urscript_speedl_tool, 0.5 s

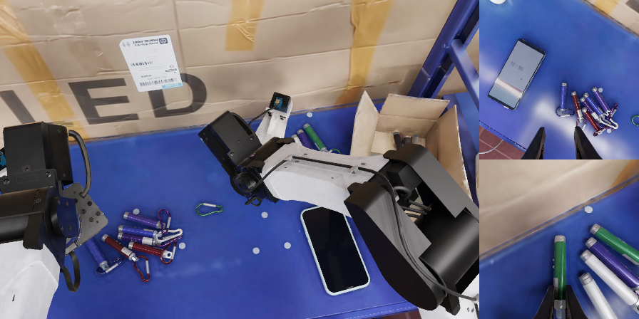R 63 734 421, 26 70 67, 93 0 -36, 13. L -241 592 213, -27 91 30, 75 1 66, 32. Camera 748, 0 88 48, 100 0 0

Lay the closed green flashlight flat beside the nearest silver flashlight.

speedl(in_tool([0.000, -0.001, 0.000, 0.01, -0.01, 0.00]), a=5) # right
rq_move(184) # right
speedl(in_tool([0.000, 0.000, 0.000, 0.00, 0.00, 0.00]), a=5) # left
rq_move(168) # left
